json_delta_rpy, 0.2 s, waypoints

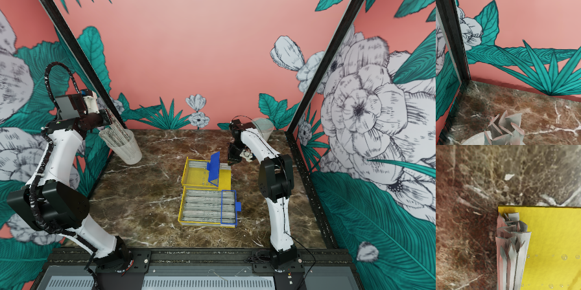R 428 -130 89, 1 25 -97, -100 6 1, 39. L 515 435 320, 86 10 -50, 17 -98 10, 7. Camera -52 -61 799, 64 -1 -77, 0 -100 1

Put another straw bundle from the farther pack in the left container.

{"right": {"position": {"x": 0.1, "y": 0.0, "z": 0.1}, "grip": 0.42}, "left": {"position": {"x": -4.3, "y": -11.5, "z": -10.5}, "rotation": {"roll": 5.6, "pitch": -4.5, "yaw": -0.6}, "grip": 0.01}}
